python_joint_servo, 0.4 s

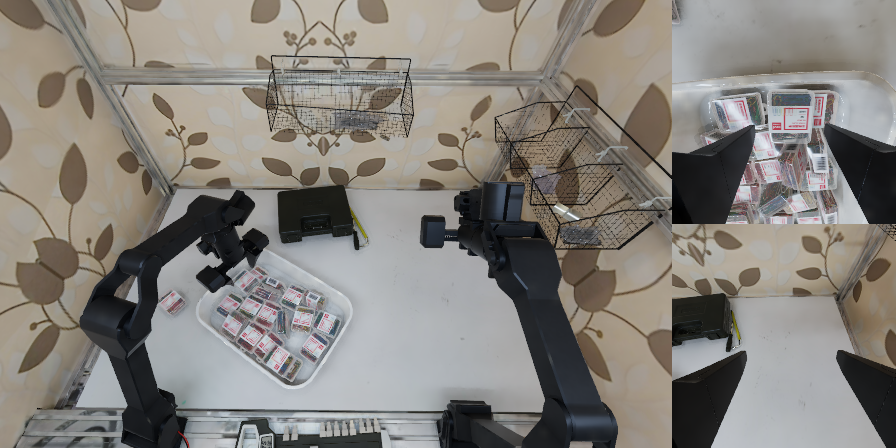R joints -1 71 75 -45 0 0, 356 -313 283, 77 -2 -64, -3 -100 0, 86. L joints -17 112 92 -72 1 -71, 348 199 88, -3 0 -100, 81 -59 -2, 64. Camera -57 -56 791, 64 1 -77, 1 -100 0
right.servo_j([-0.018, 1.234, 1.316, -0.779, 0.006, 0.004])
right.gripper.move(0.086)
left.servo_j([-0.288, 1.961, 1.610, -1.248, 0.011, -1.232])
left.gripper.move(0.064)

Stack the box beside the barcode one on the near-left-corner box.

left.servo_j([-0.290, 1.957, 1.573, -1.212, 0.010, -1.233])
